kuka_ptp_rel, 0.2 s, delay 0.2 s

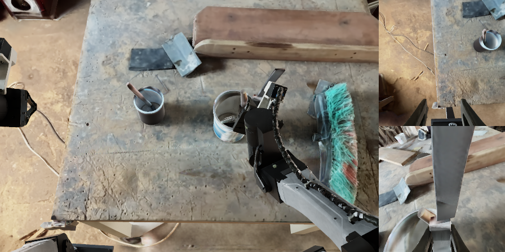R joints 27 82 37 17 25 29, 385 -161 150, 90 -1 -43, -13 -96 -25, 23. L joints 13 76 98 -85 7 12, 270 321 314, 46 -1 -89, -2 -100 1, 42. Camera 5 -17 864, 40 2 -92, 5 -100 0

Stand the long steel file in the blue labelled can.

R: PTP_REL {A1 0.04, A2 -0.15, A3 0.14, A4 -0.49, A5 0.02, A6 0.05}
R: GRIP(41.9)
L: GRIP(43.1)
